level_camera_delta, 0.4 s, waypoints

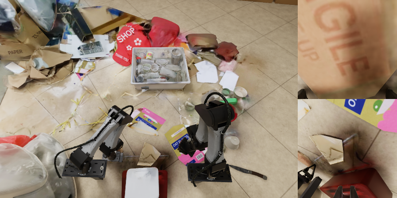R 194 1028 278, -41 91 7, 69 35 -63, 11. L -237 1202 259, -1 100 0, 100 1 -4, 93. Camera 1217, 0 85 53, 100 0 0

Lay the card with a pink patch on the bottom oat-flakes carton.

R500500500500500500499 L501503501501500500499
